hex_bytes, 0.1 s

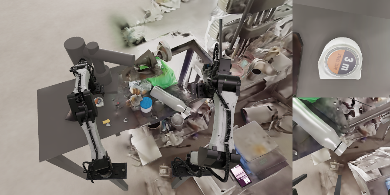R 253 638 459, -3 87 49, 100 1 4, 94. L -342 862 602, 0 100 2, 98 0 21, 94. Camera 950, -2 83 56, 100 2 0

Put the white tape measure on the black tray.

800800800800800800000800800800800800800000
